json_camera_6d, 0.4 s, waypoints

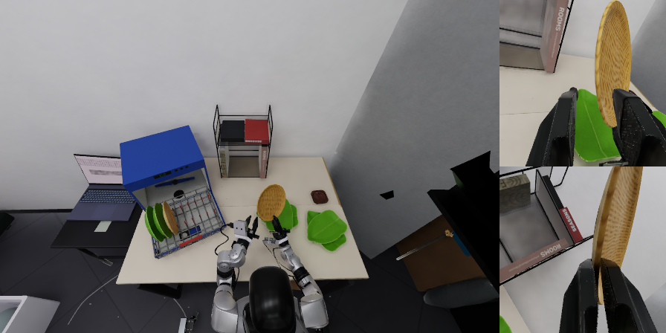R 117 248 939, -36 -93 10, 44 -26 -86, 6. L 15 225 840, 36 -65 67, 89 2 -45, 27. Camera 1051, 1 -65 -76
{"right": {"position": [0.117, 0.248, 0.939], "rotation": [-0.826, 0.262, -0.499, 0.437, -0.260, -0.861], "gripper": 0.006}, "left": {"position": [0.015, 0.225, 0.840], "rotation": [-0.276, -0.761, -0.587, 0.892, 0.025, -0.451], "gripper": 0.027}}

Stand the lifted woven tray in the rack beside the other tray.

{"right": {"position": [0.115, 0.248, 0.937], "rotation": [-0.823, 0.266, -0.502, 0.441, -0.258, -0.860], "gripper": 0.000}, "left": {"position": [0.024, 0.228, 0.840], "rotation": [-0.268, -0.774, -0.574, 0.881, 0.045, -0.472], "gripper": 0.027}}
